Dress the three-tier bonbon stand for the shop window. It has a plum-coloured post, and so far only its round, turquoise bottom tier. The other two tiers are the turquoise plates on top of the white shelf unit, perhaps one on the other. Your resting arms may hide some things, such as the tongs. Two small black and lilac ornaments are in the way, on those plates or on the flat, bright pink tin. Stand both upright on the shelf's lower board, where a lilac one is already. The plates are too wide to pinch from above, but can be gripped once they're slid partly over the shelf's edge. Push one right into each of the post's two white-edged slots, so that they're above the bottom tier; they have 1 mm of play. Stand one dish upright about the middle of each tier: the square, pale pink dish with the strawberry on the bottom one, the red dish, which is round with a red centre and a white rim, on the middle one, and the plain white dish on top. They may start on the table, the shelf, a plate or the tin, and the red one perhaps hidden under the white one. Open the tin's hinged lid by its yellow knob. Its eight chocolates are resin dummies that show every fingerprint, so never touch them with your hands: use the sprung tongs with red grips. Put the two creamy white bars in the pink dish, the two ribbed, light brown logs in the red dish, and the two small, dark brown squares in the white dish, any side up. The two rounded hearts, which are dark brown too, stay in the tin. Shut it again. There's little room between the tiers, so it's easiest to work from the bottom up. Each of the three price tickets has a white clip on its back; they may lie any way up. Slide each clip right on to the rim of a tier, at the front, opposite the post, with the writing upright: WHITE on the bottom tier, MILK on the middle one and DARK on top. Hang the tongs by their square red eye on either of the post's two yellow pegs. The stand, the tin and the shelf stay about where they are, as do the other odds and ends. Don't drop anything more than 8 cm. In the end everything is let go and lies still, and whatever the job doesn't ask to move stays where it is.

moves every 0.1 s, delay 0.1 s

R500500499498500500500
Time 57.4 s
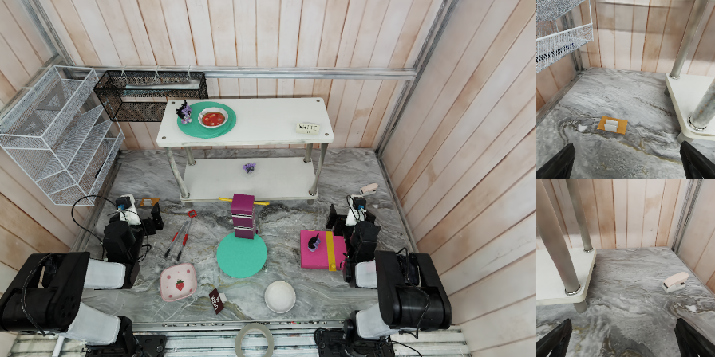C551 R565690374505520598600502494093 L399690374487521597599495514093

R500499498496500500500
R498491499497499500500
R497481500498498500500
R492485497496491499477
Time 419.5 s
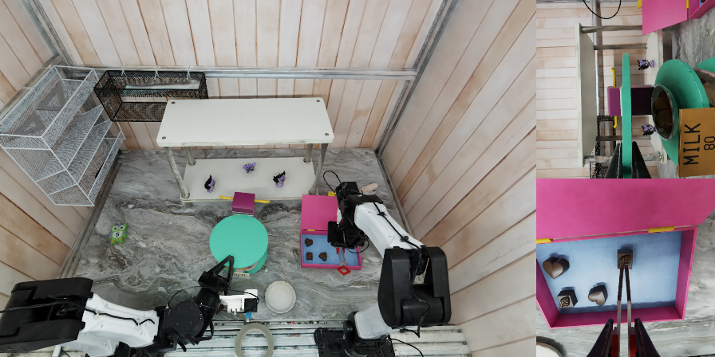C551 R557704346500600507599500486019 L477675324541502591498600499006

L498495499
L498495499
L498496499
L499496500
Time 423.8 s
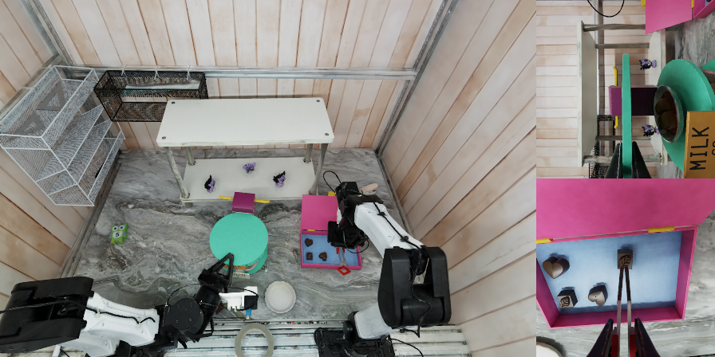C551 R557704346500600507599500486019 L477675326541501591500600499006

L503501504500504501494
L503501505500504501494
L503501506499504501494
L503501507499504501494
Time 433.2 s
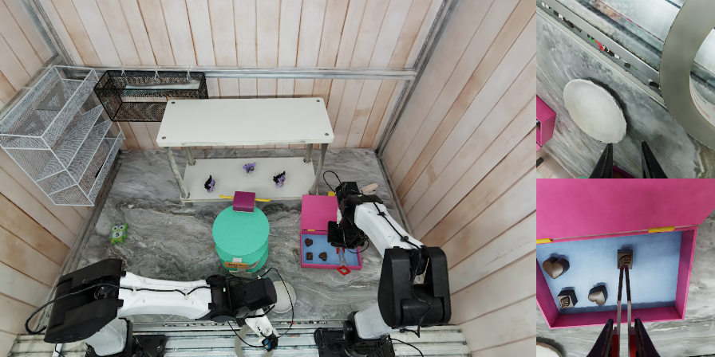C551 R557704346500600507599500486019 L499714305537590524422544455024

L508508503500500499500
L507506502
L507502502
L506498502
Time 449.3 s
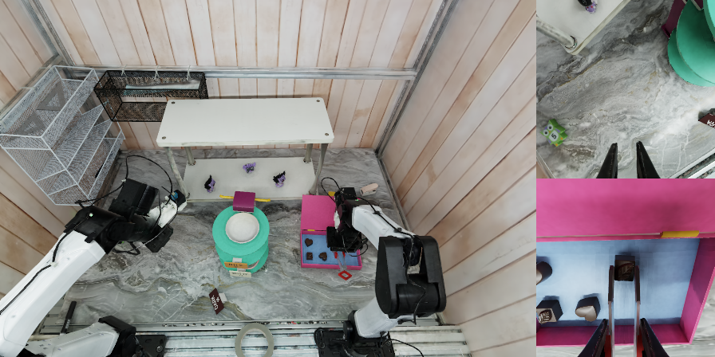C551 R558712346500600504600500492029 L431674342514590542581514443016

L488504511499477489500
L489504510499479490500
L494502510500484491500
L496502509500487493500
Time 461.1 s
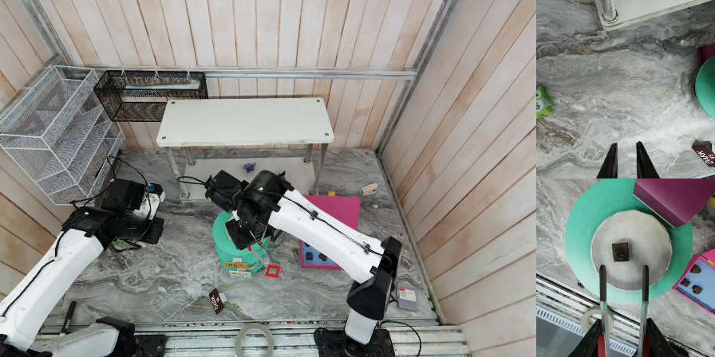C551 R491660331489598519588501547039 L423677346510590543597501476016

R545484491497511504500
R544494494496510504500
R534500495496508502500
R532506498496508502500
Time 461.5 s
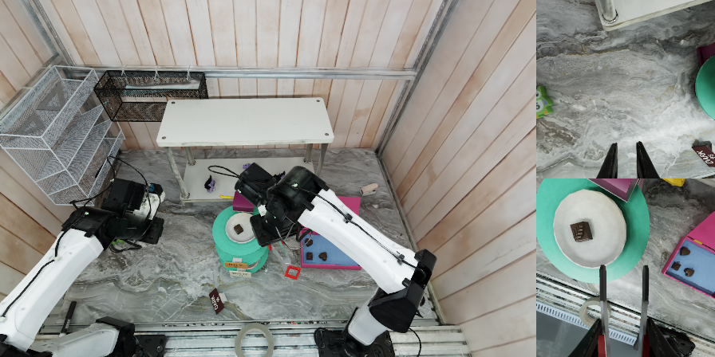C551 R505658330489598517594505535039 L423677346510590543597501476016

R529512500496507502500
R527514500496506502500
R525517505497507502500
R520520507497506503500
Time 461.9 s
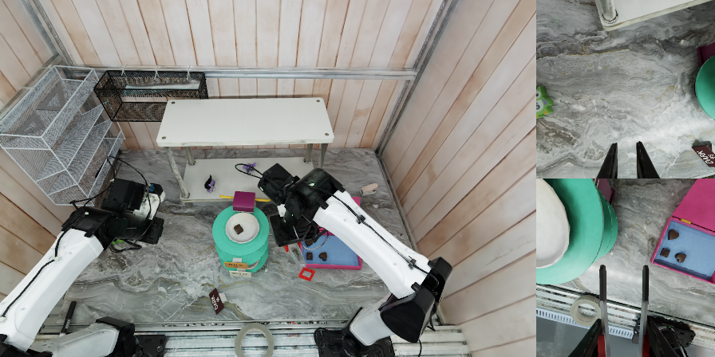C551 R515664331492599512597505524039 L423677346510590543597501476016

R519524507496506502500
R518527508496506502500
R516529508497505502500
R515530508496505501500
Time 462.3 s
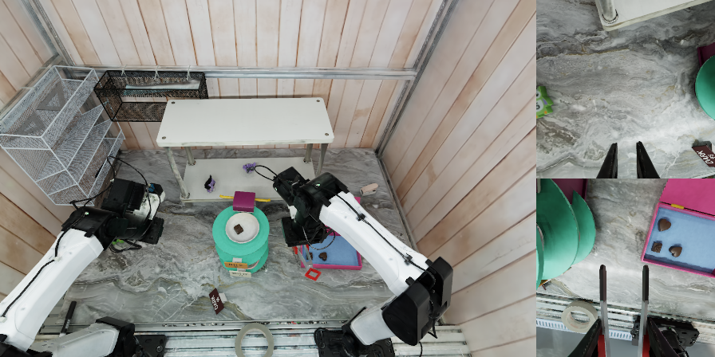C551 R522676333495600504599505515039 L423677346510590543597501476016

R514531508496505501500
R513532509495505501500
R513536508494506500500
R507525506496503500500
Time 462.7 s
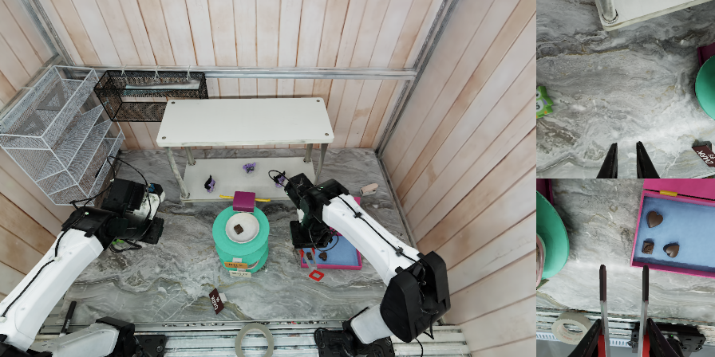C551 R528688336496600498600504506039 L423677346510590543597501476016

R506521502496503500500
R506518501495502500500
R508520498493503499500
R509519497493503499500
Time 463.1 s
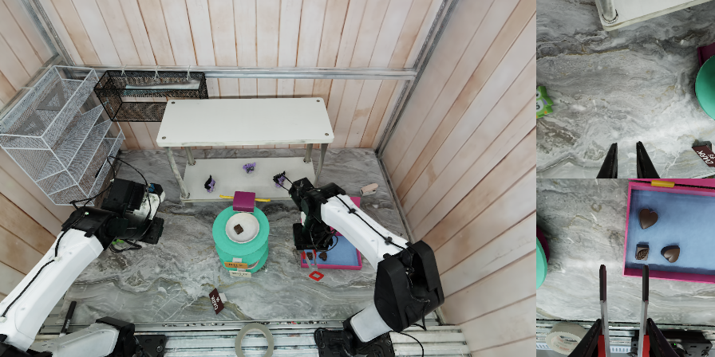C551 R531695337497600493600503501039 L423677346510590543597501476016

R507515496495502499500
R506511496496501499500
R504508496496501499500
R504508495495501499500
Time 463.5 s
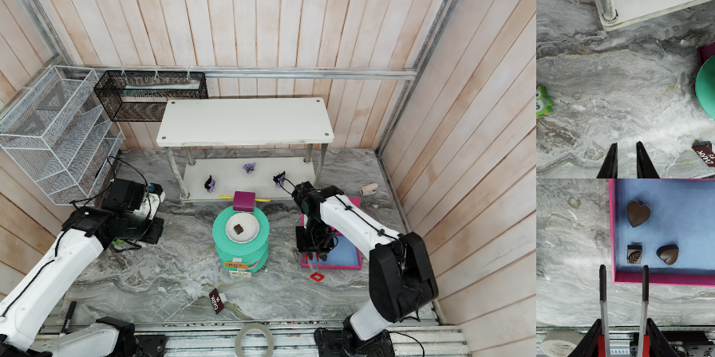C551 R533700336498599489600501498039 L423677346510590543597501476016

R505507494495501499500
R506507493495501499500
R505507493495501499500
R504504494495501500500
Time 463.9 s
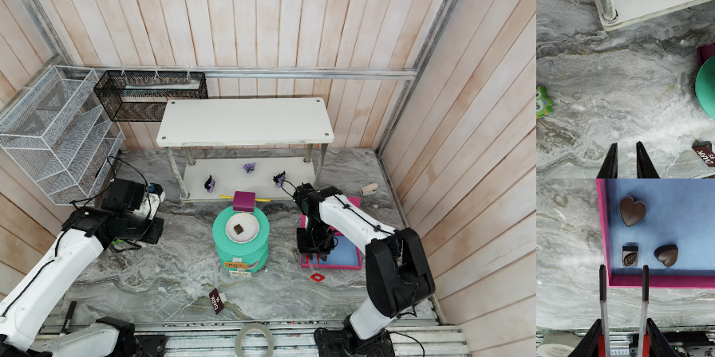C551 R534702336499599486600500496039 L423677346510590543597501476016

R502502494496500500500
R501500495
R501499495
R501499495
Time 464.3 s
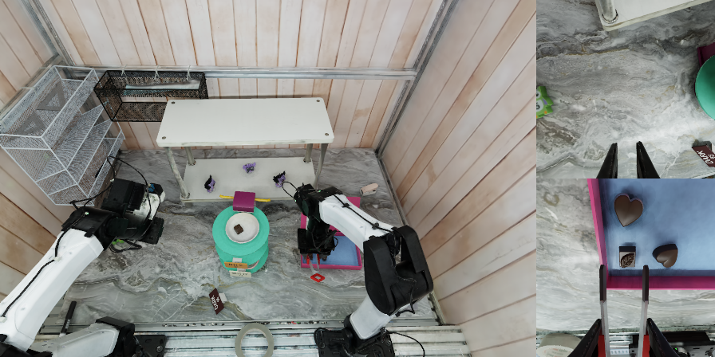C551 R534703336499599485600500495039 L423677346510590543597501476016

R501499494
R501499495
R501499495
R502499495
R502499496
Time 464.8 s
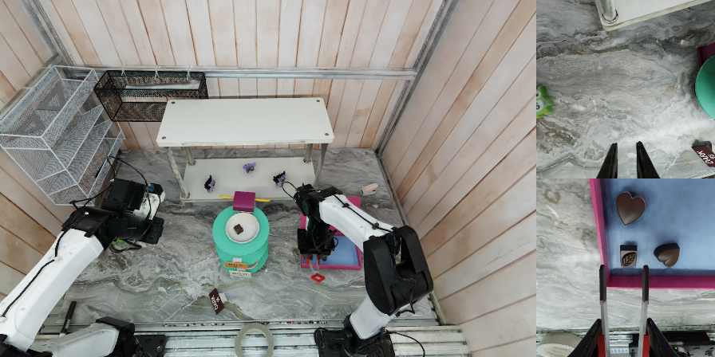C551 R534703335499599483600500496039 L423677346510590543597501476016

R501499497
hold
hold
hold
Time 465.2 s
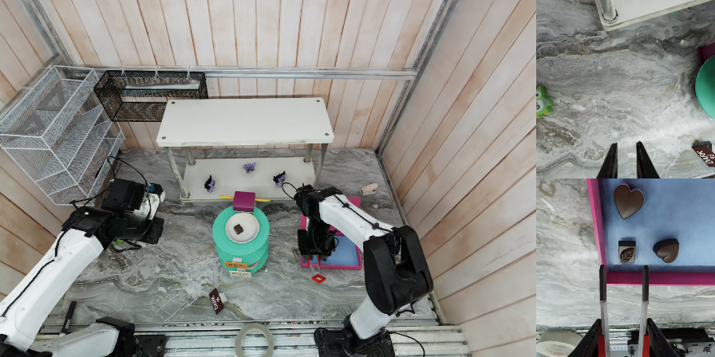C551 R534703334499598482600500496039 L423677346510590543597501476016

hold
R501502502503499500500
R502504503505498500500
R503505502505498500500
R503503504507498501500
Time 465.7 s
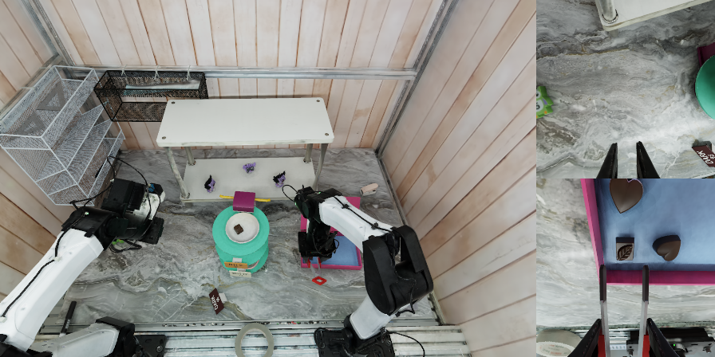C551 R535705332500598480600499497039 L423677346510590543597501476016

R501499506508498501500
R500497508507499501500
R500496510507499501500
R500497509506499501500
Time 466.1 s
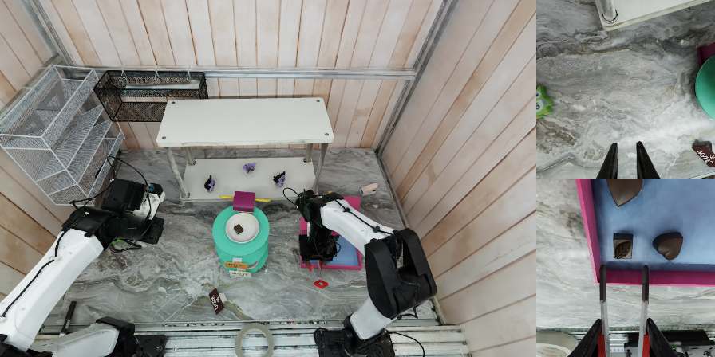C551 R536706332499598482600500498039 L423677346510590543597501476016

R500497509506499500500
R500497508505500500500
R500500508505500500500
R499504507504500500500
